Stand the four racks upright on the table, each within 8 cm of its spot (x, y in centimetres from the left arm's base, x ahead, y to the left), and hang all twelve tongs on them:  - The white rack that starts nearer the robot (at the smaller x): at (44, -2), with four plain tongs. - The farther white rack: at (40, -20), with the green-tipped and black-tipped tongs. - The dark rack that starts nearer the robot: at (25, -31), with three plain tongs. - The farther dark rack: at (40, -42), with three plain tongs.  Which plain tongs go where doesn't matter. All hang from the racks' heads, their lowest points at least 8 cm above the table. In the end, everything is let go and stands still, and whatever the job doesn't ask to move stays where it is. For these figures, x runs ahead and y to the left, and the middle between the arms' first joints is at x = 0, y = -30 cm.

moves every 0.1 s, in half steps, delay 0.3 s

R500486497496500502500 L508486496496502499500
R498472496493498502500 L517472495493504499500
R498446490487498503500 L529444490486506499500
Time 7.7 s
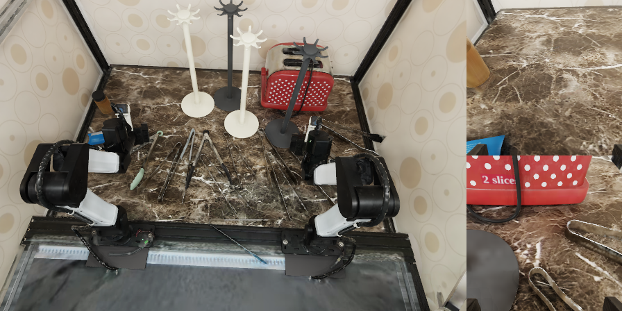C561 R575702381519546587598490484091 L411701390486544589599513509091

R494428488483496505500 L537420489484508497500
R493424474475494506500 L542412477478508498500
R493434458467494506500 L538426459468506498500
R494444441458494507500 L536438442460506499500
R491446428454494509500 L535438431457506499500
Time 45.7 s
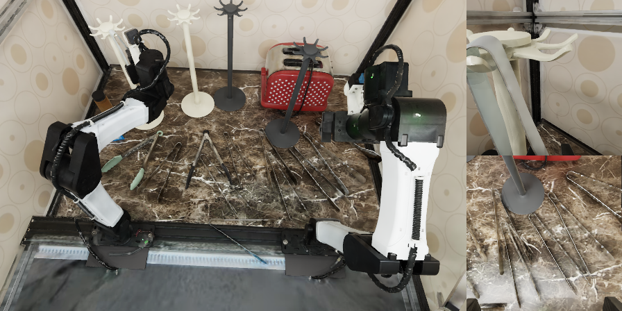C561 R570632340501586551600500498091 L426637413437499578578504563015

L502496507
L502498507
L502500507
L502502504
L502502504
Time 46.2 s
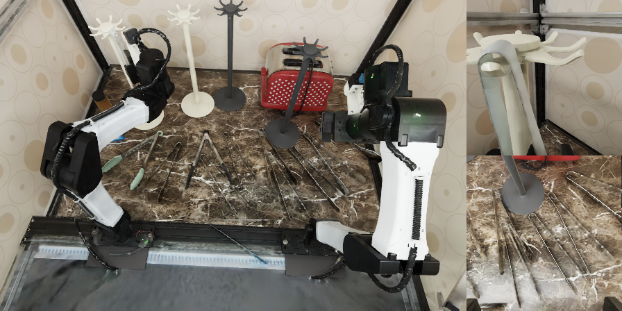C561 R570632340501586551600500498091 L425636413435499576576504565015

hold
hold
hold
hold
L520502485
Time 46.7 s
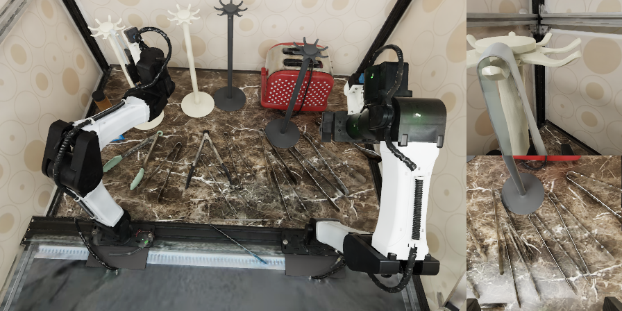C561 R570632340501586551600500498091 L425636414435499576576504565015

L541502469
L556512456492506501500
L560520448486510502500
L542538444476516501500
L526550442469520501500
L515564443463524498500
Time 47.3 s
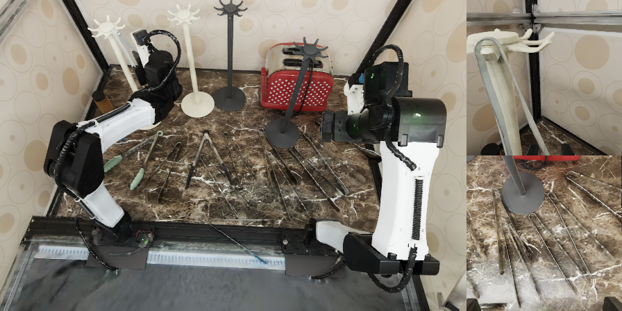C561 R570632340501586551600500498091 L433637411437500578578506562015

L516578449457528496500
L516590451453528495506
L516598449450528495506
L513600446448528494505
L511598442449526493500
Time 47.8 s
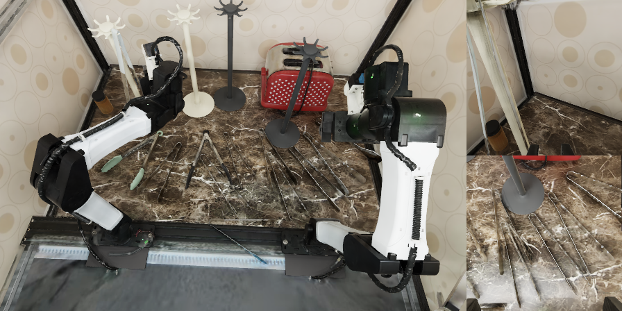C561 R570632340501586551600500498091 L440644402449515585586517549016

L509592441449524490500
L507590437449522490500
L506588435448520489500
L503586433448520489500
L504582431448518489500
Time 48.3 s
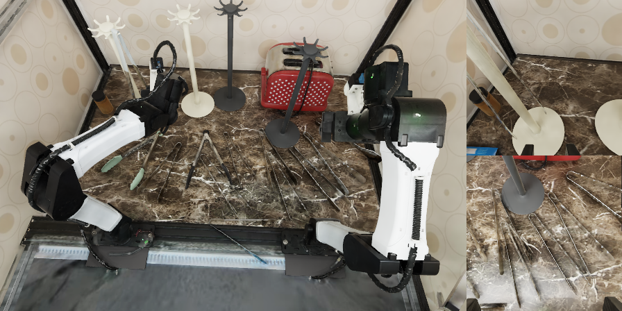C561 R570632340501586551600500498091 L443659394464542583593526527022

L502578430448518489500
L501574429448514489506
L499572428449514487506
L502570427449514487500
L504570428448514489500
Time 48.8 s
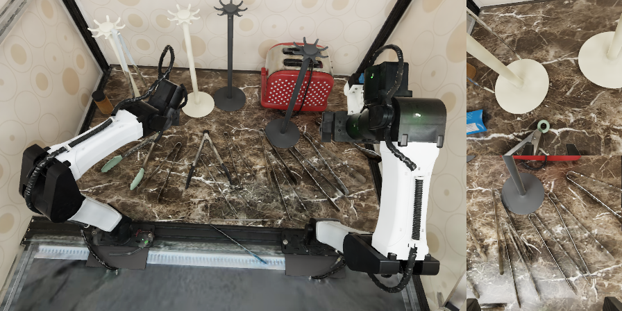C561 R570632340501586551600500498091 L446673383478568570596527504023

L504570428446514490500
L504572428445514492500
L504570428445514492500
L504560434449514493500
L503544446461510494500
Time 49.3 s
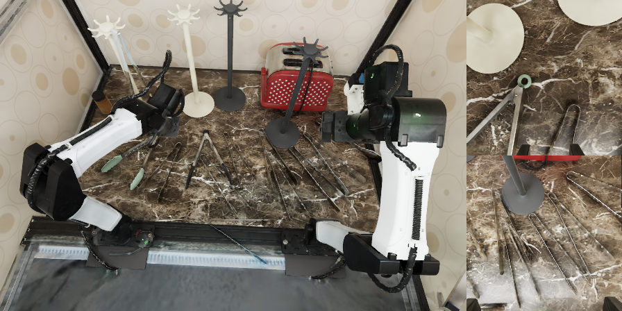C561 R570632340501586551600500498091 L448685372489587548598518488028

L502536453467510494500
L500528459469508493500
L498528465471506495500
L496526466474506497500
L497518472481504498500
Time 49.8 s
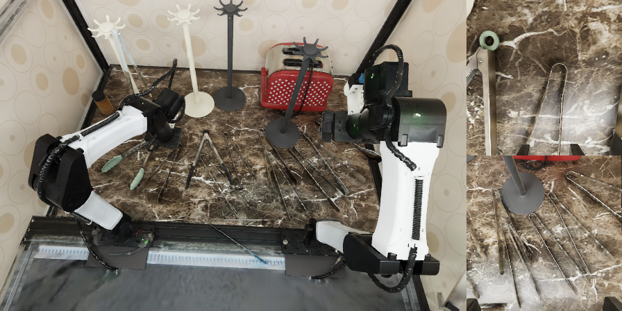C561 R570632340501586551600500498091 L450694363496597525597510477028

L496514476483504499500
L493514477481502498500
L492518475480502499500
L493516474480502499500
L493512477484502500500
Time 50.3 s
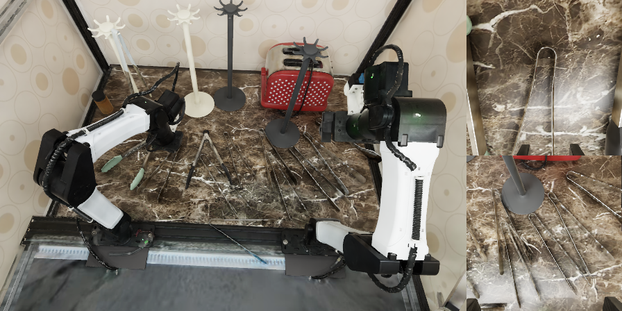C561 R570632340501586551600500498091 L451698360500599514596504472028

L492506481487500500500
L490502484492498501500
L490500487493498502500
L490502487493498502500
L490502487493498502500
